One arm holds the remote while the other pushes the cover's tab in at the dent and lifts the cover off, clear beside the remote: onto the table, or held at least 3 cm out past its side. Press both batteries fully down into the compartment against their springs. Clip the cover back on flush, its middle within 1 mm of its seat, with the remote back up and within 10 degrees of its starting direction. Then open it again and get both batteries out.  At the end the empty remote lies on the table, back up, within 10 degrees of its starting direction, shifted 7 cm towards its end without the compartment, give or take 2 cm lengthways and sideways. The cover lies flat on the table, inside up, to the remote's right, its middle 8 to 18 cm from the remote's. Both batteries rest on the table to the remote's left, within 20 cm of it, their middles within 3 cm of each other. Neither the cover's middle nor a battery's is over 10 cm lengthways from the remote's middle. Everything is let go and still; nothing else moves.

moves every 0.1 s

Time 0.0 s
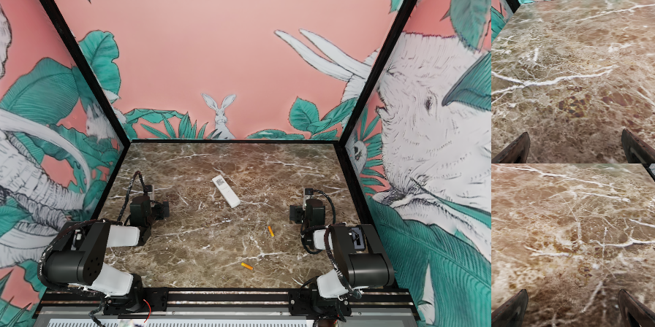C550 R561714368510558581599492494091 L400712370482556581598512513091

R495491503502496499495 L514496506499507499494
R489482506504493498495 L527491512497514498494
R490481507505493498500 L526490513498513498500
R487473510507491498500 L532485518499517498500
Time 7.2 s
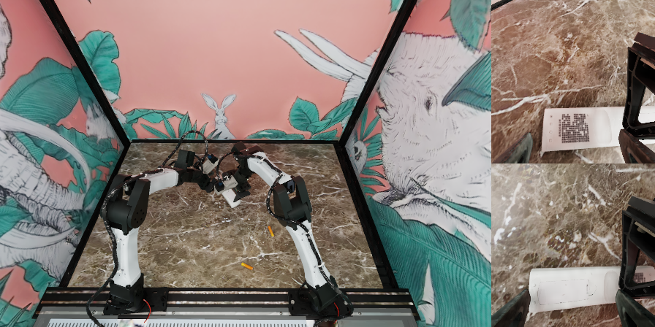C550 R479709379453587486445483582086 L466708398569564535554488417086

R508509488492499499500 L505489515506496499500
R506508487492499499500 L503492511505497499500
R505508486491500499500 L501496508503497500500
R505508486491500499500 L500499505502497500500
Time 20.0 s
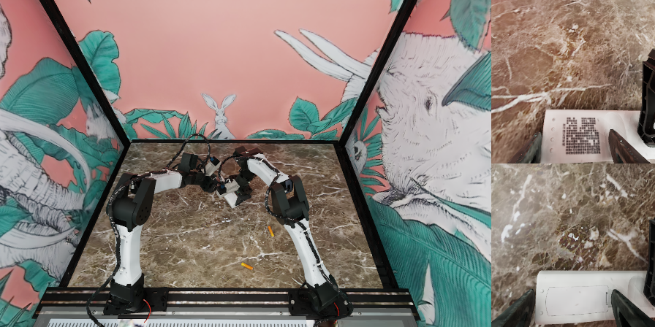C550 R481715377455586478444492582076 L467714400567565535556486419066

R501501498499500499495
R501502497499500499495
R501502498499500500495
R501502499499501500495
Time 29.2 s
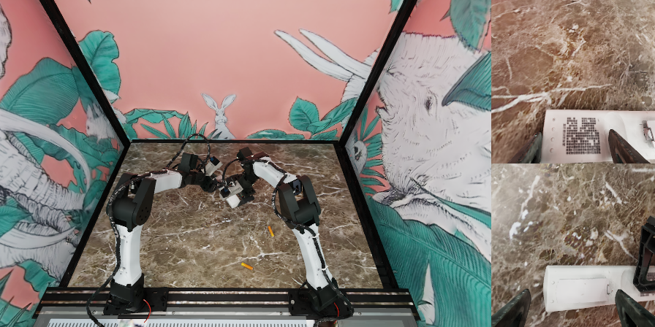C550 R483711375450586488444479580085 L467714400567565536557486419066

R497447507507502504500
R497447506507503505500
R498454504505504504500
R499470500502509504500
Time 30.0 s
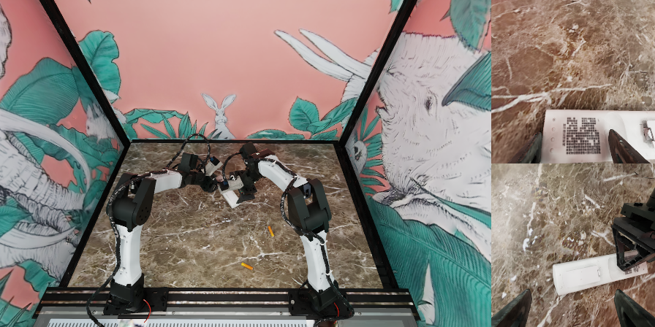C550 R484700373447584495463482591084 L467714400567565536557486419066

R492483514503526510500
R492483515504527509500
R491483516504527509500
R490484516505528509500
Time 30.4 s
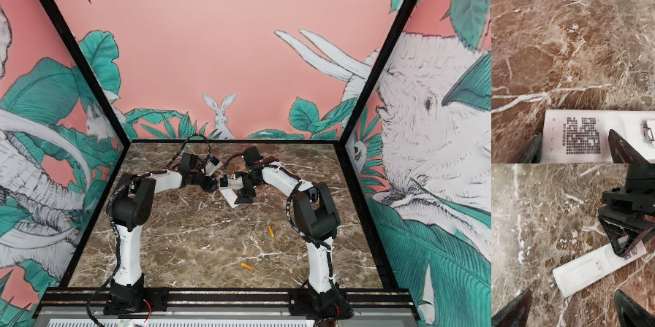C550 R484700373443582506488485598084 L467714400567565536557486419066

R490483516505528509500
R491483516505528509500
R491481518505528509500
R491480519505528509500
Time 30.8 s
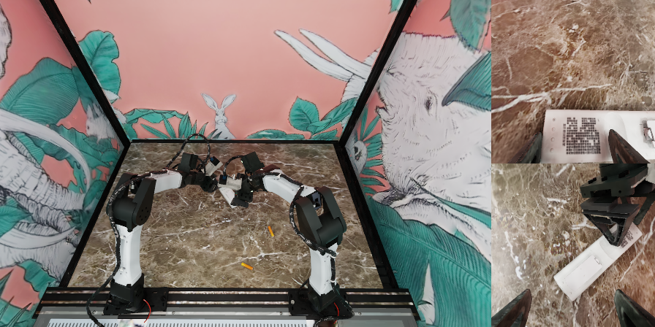C550 R484700373444581517514489598084 L467714400567565536557486419066

R492480520506528509500
R492480520506528509500
R493479520506529509500
R493478521506529510500
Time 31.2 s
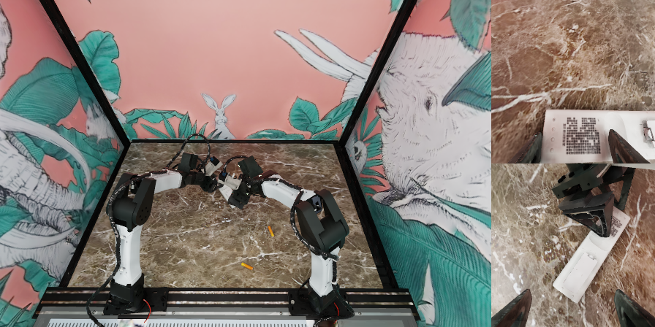C550 R483701375448581529539493592084 L467714400567565536557486419066

R493477521506529510500
R494486520504529509500
R494494520503529508500
R494498520502529507500
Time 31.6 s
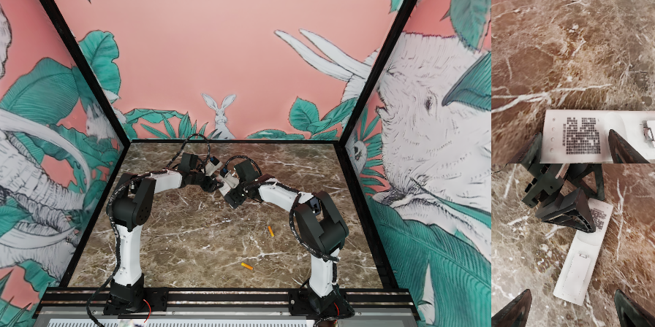C550 R483702376455581538562497578084 L467714400567565536557486419066

R493502522502529506500
R493501520504522505500
R494499520504520505500
R493493520506520506500
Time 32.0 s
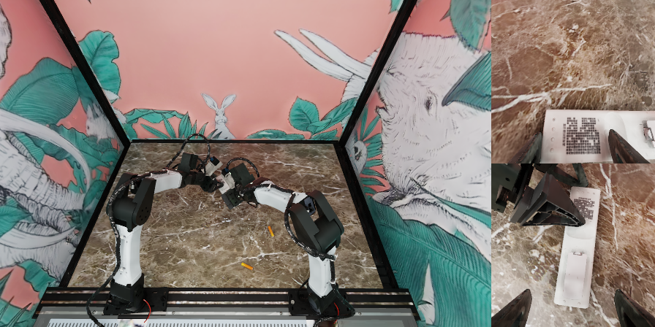C550 R483706377463583542577501564084 L467714400567565536557486419066

R492492520506516505500
R491495518507512504500
R491496518507508503500
R492495516507505503500
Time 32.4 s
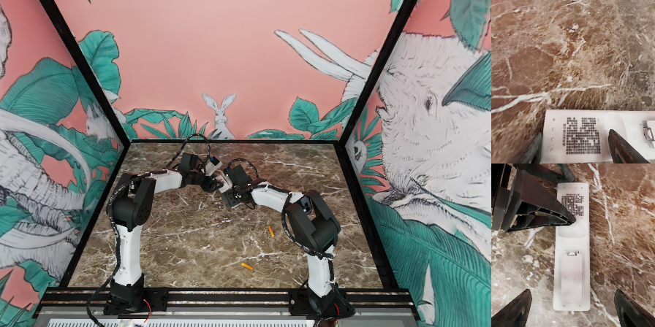C550 R484708378468584544583502555084 L467714400567565536557486419066

R492494514507503503500
R493494513507502503500
R493495512507502503500
R493495512507502502500
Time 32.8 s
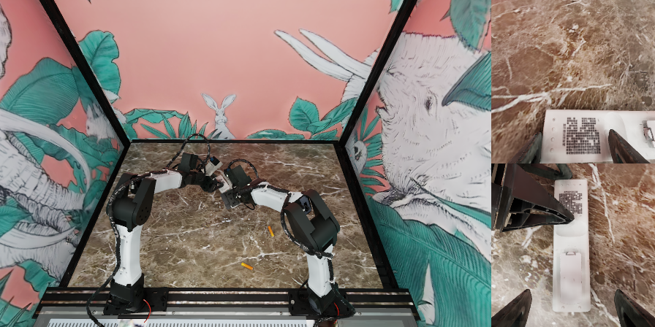C550 R484709378469584544584503554084 L467714400567565536557486419066

R493494512507501502500
R493494512507501502500
R493494511507501502500
R493494511507501502500
R493494512507501502500
R493494511507501502500
R493494511507501502500
R493494512507501502500
R493494512507501502500
R493494511507501502500
R493494511507501502500
R493494511507501502500
R492495511508500502500
R490498511508498502500
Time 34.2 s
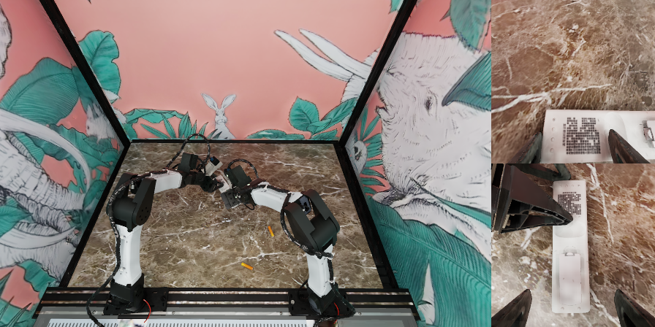C550 R484708378469584545585502553084 L467714400567565536557486419066

R490500510508497502500
R492500508507498502500
R493499507507498502500
R493497507506498502500
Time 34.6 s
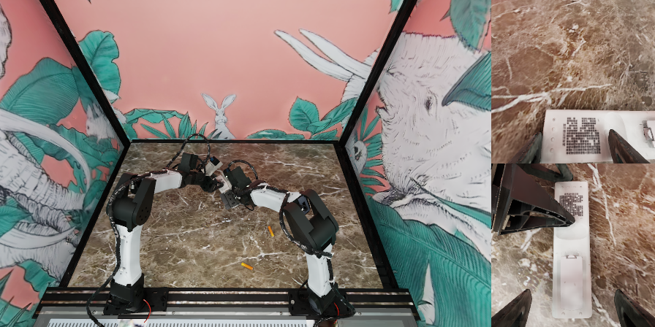C550 R483710379468583546584502554084 L467714400567565536557486419066

R493496508506499502500
R493495508506499502500
R493495508506499502500
R493495508506499502500
R493495508506499502500
R493495508506499502500
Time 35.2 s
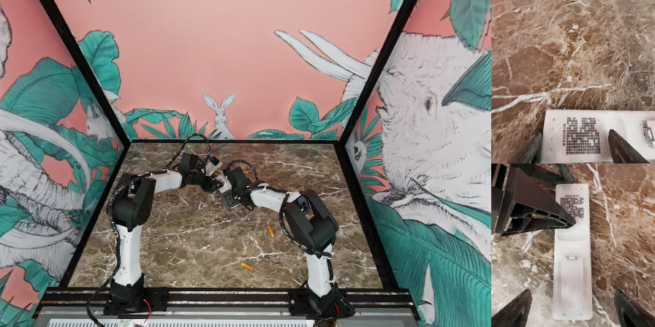C550 R482709379468582547584502554084 L467714400567565536557486419066

R495496507505499502500
R497498505504499501500
R499499503
R500500503
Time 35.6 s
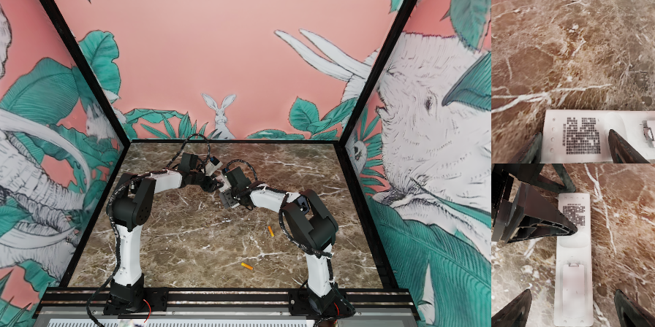C550 R481708380466580549583501555084 L467714400567565536557486419066

R500500502
hold
hold
R500500501501500500495
R500501501500500500495
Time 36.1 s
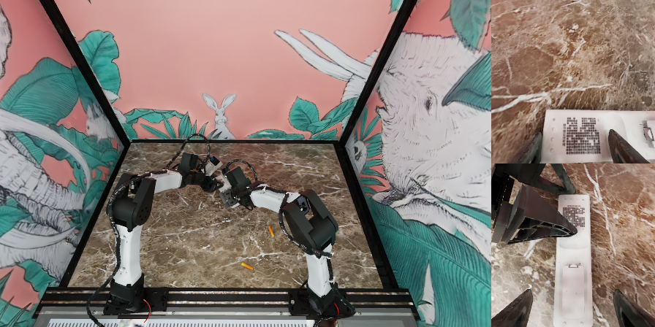C550 R481708380466580550583501555081 L467714400567565536557486419066

R500501501500500500490
R500500501500500500490
R500499501500500500490
R500499501500500500490
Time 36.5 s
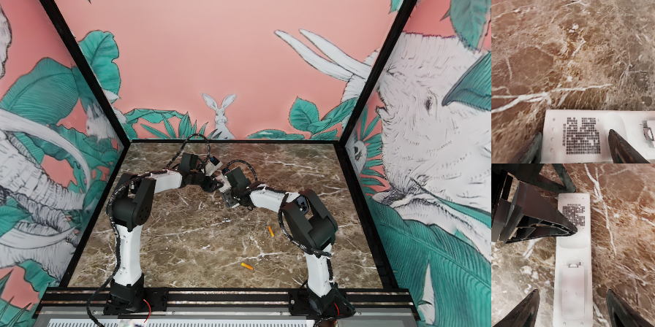C550 R481709380466580550583501556066 L467714400567565536557486419066

R500499501500500500490
R500498501500500500490
R500498501500500500490
R500499501500500500490
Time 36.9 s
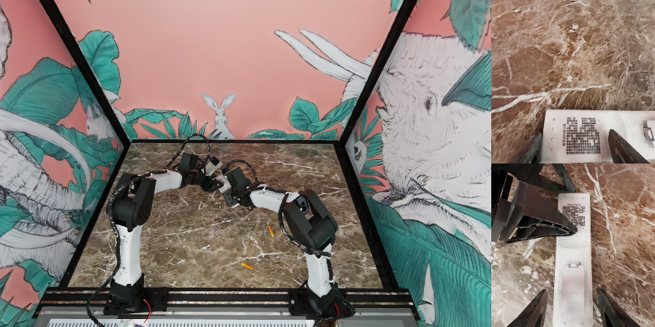C550 R481709380466580550583501556051 L467714400567565536557486419066

R500499501500501500490
R500499501500501500490
R500498501500501500493
R500498501
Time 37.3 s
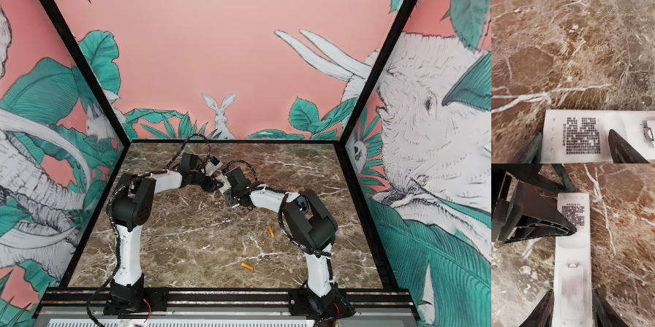C550 R481709380467580550583500555039 L467714400567565536557486419066

R499498501
hold
R499498501
R499497501
R499496501
R500500500
R500504500499500499500
R500507499
R500510499498500499500
R500508499
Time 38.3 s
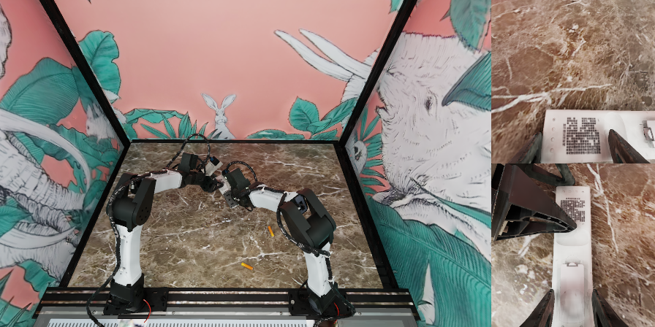C550 R482712380468581549583500555039 L467714400567565536557486419065

R500507499498500499500
R500507499
R500507499
R500506499
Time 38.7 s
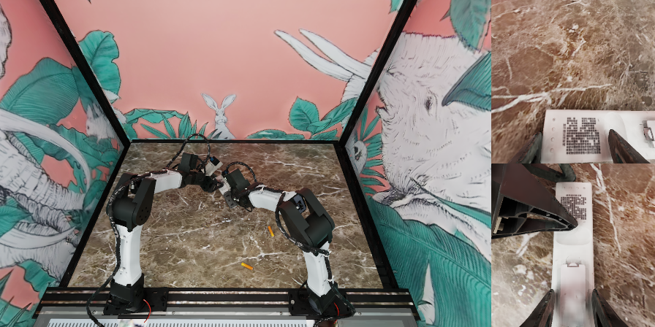C550 R481713380468582548583500555039 L467714400567565536557486419065

R501506499
R502506499
R502505499
R501505499
R502506499
R502506499
R502505499
R502505499
R502505499
R502505499
R502506499
R502505499
R501503499499500500495
R500500500500500500495
R500500500500500500492
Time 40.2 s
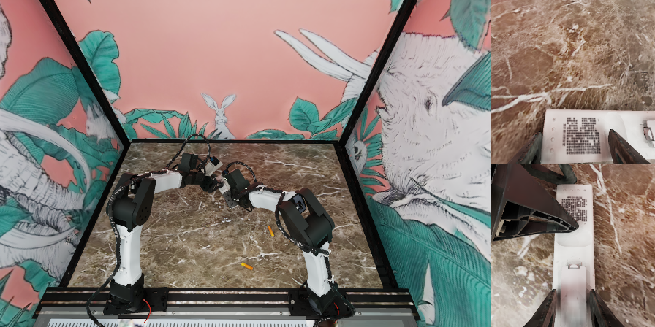C550 R481713380467581549583500556033 L467714400567565536557486419065

R501501499500500499492
R502501499500500499492
R502501499499500499492
R502501499499500499492
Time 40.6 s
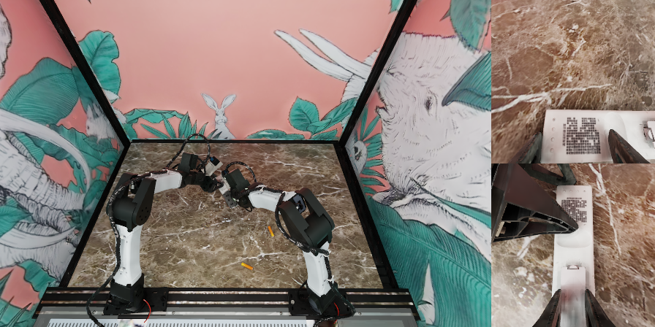C550 R481712380468581549583500556024 L467714400567565536557486419065

R502501499499500499492
R501501499499500499495
R501501499499500500495
R501501499499500499506
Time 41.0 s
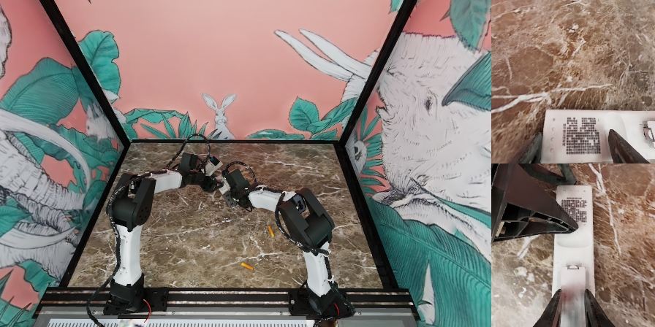C550 R481712380468581549583500556024 L467714400567565536557486419065

R501501499
R501501499
R502501499
R501501499
R499499501501500501500
R497496504502500502500
R496494506504500502500
R494492509505500503500
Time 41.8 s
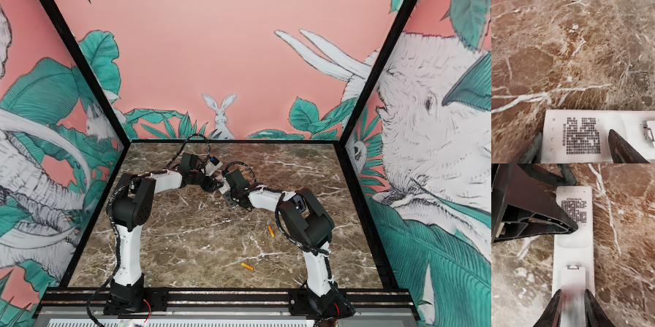C550 R481712381468581549583500555024 L467714400567565536557486419065

R494479510507500505500
R493466511508500506500
R492454513510500508500
R491442515512500509500
R497451519510500508500
R503459523509500506500
R510469529507500505500
R517479535506500504500
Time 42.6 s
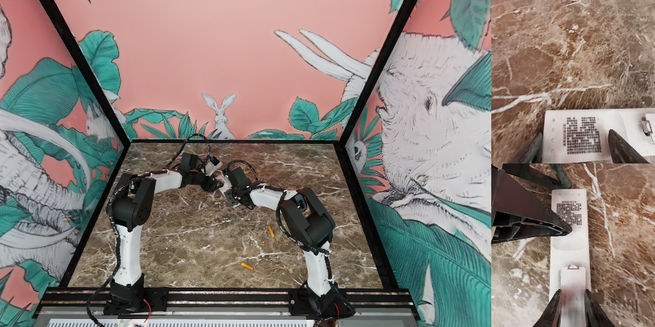C550 R483711384467580550583499555024 L467714400567565536556486419065

R520488535505500503500
R519500528503499502500
R515507521501497501500
R509502517501496502500
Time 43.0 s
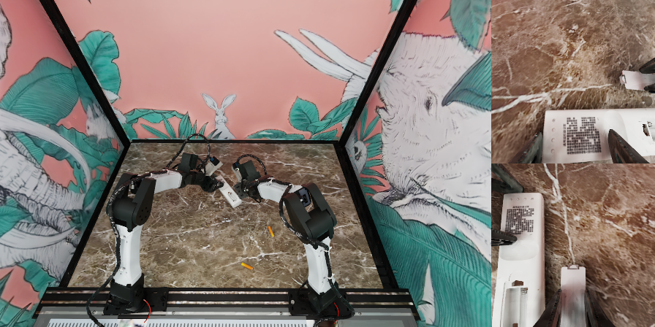C550 R492714392470581551585498553024 L467714400567565536556486419065

R502498514501496502500
R499496512502497503500
R497494509502498503500
R497497504501498502500
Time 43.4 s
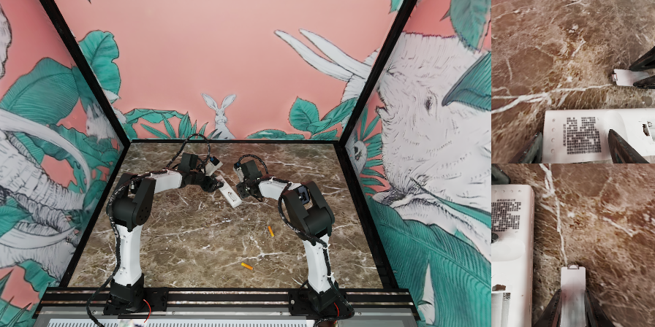C550 R494717393470582549584498554024 L467714400567565536556486419065

R498497502
R498496502501499502500
R499498501500499502500
R499501500
R499502500
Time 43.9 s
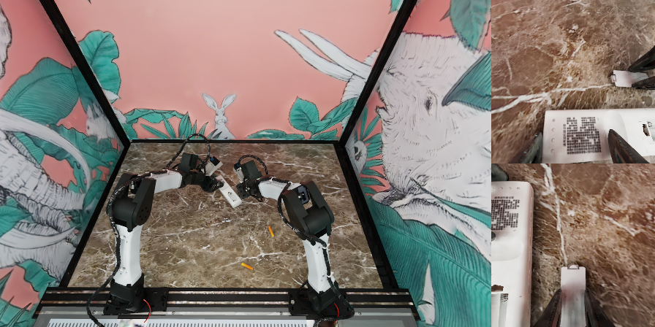C550 R494717393470582549584498555024 L467714400567565536556486419065

R499503500499499502500
R499504500
R499504500
R500504499
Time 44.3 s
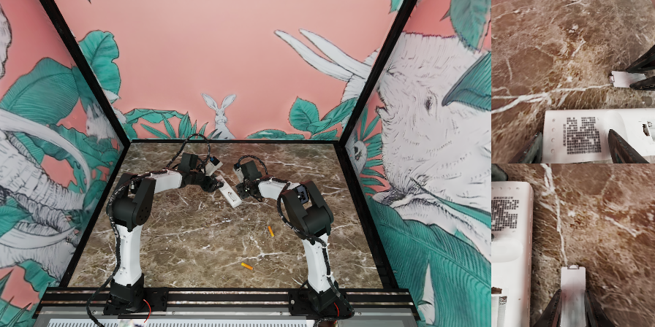C550 R493718394470581550584498555024 L467714400567565536556486419065

R501504499
R501504498
R501504498
R501504498
R501504498
R501504498
R501504498
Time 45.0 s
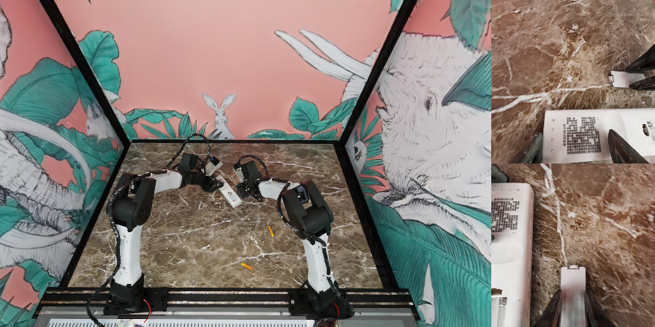C550 R493718394469581550584499555024 L467714400567565536556486419065

R501504498
R501504497
R501504497
R501504497
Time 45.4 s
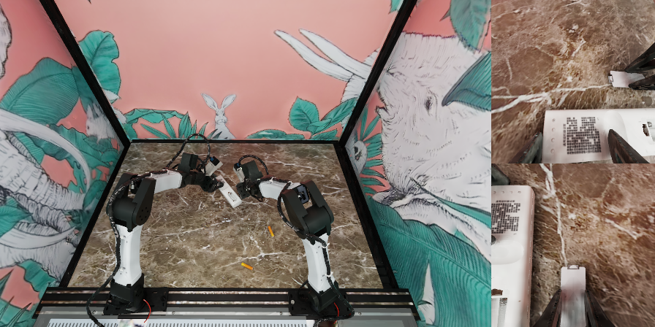C550 R493718394468581550583500555024 L467714400567565536556486419065

R502504497
R502504497498500498517
R502504497498500498517
R501503497498500499510
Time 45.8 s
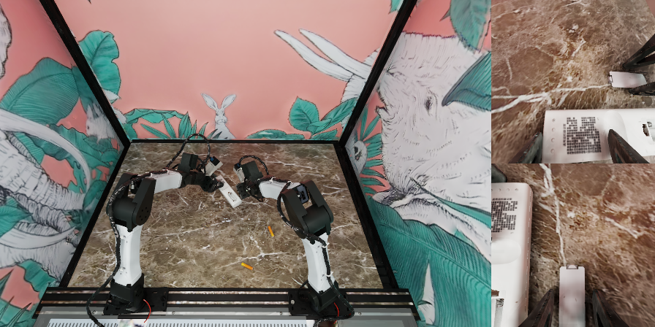C550 R493718394468581549583500555040 L467714400567565536556486419065

R501502497
R501502496
R501502496
R499486499501500500500
R498471502504500502500
R496457505506500503500
R495442508509500505500
R495439504509499505500
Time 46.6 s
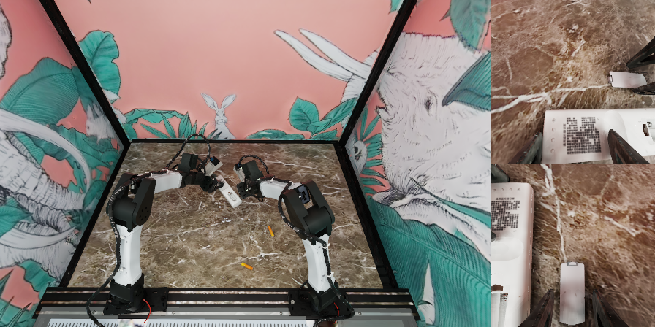C550 R494716394468581549583500555040 L467714400567565536556486419065

R495439500509498505500
R497449484507496503500
R499461470505494502500
R500472466503493501500
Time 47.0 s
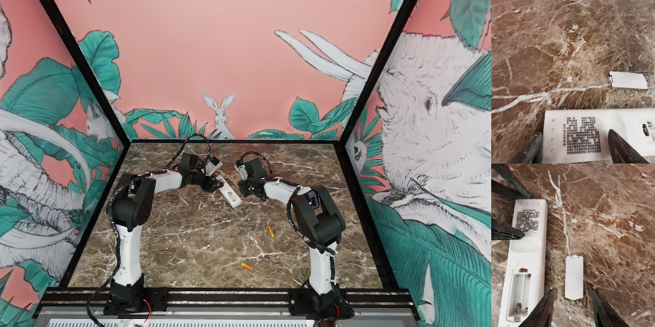C550 R495707389465579551582499557040 L467714400567565536556486419065

R497475462503492501500
R495475461504491502500
R495475459504491502500
R494472460505490503500
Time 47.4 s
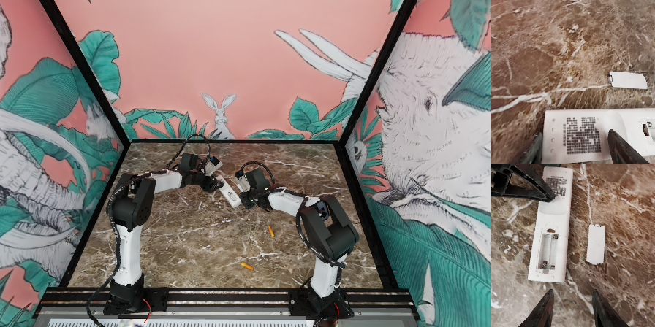C550 R496707375463580546577499564040 L467714400567565536556486419065

R494471461506490504500
R495473461506490504500
R495475460506490504500
R494476460506490504500
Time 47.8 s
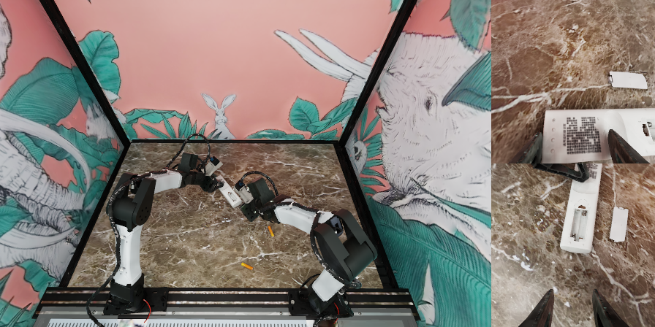C550 R496705361458580543571499571040 L467714400567565536556486419065

R494478461505490504500
R494480460505490504500
R495483459504490503500
R497486458503491503500
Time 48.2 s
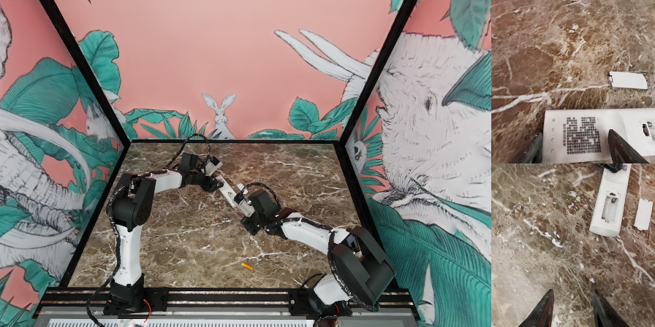C550 R496704347453579540563499578040 L467714400567565536556486419065

R497488457503491503500
R499490456502491502500
R500492457502491502500
R500493458502492502500
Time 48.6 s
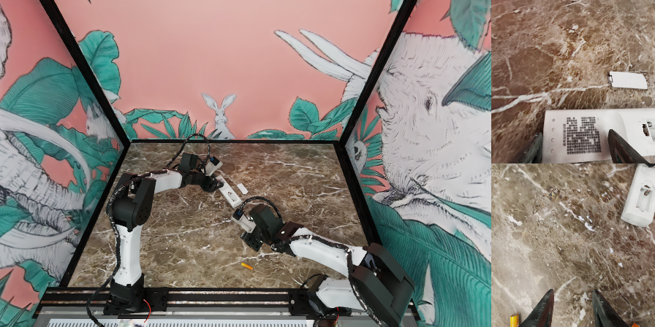C550 R495704332448578534553499585040 L467714400567565536556486419065

R501494458502493502500
R502494458501494501500
R503495462501495501500
R504497468500497500500
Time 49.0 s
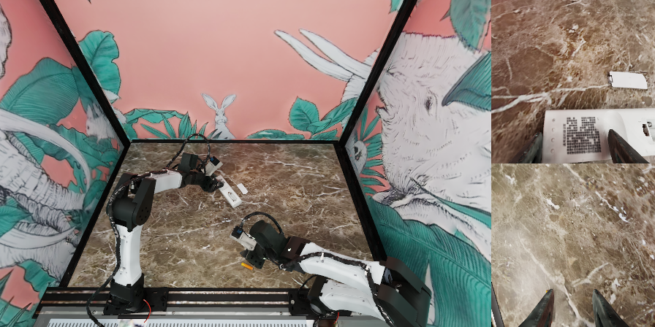C550 R495704318443577528543499590040 L467714400567565536556486419065

R505499473500498499500
R504498484
R505502492500502498500
R505505497499503497500
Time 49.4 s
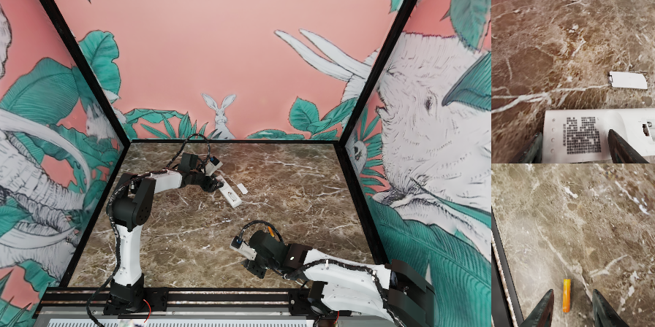C550 R495706312444579525540500592040 L467714400567565536556486419065

R505507498499502496500
R504507497499502496500
R503505498499502497500
R503504498499502497500
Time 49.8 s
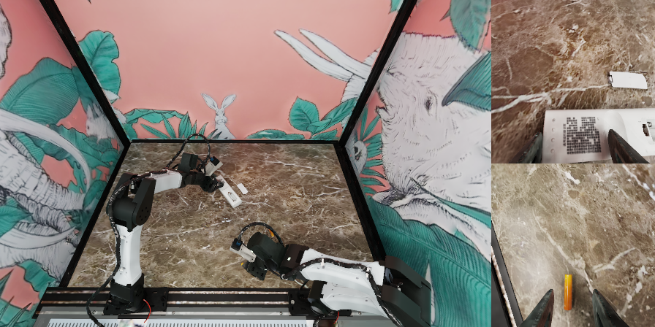C550 R496710311448582523540500592040 L467714400567565536556486419065

R503504499499502497500
R503504498500501497500
R502501499
hold
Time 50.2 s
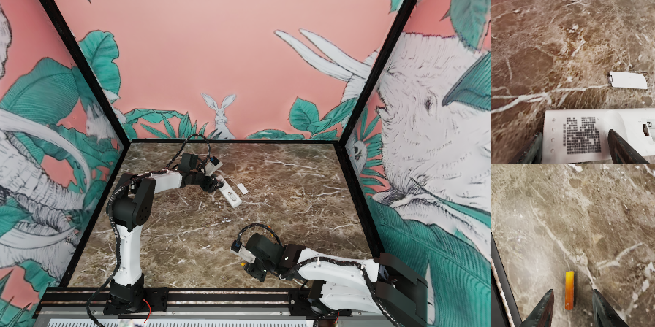C550 R497712310451584521540501592040 L467714400567565536556486419065

R501496501
R500496501
R500496501
R500496501
R500495501
R500495501
R500495501
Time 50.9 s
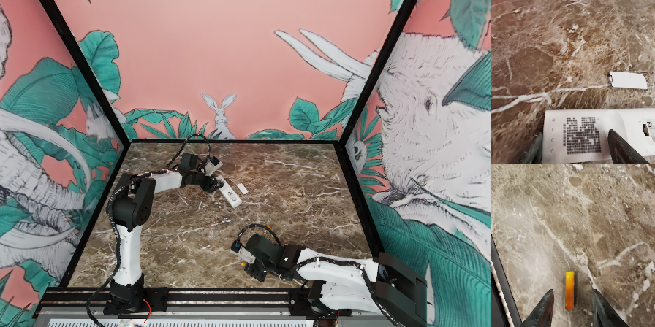C550 R497712310451585521540500592040 L467714400567565536556486419065

R500495501
R500495501
R500495501
R500496501
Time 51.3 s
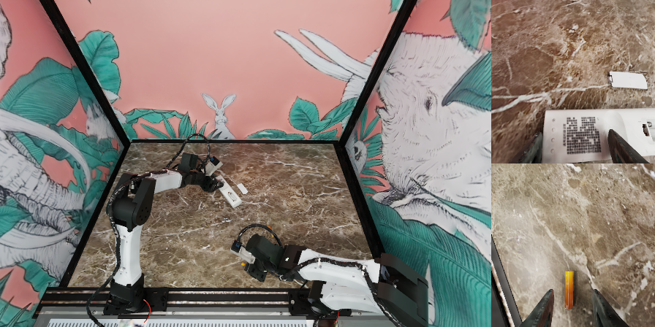C550 R497712310451584522541499591040 L467714400567565536556486419065

R500498501
hold
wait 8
R490496503500500500495
R482493506500500501495
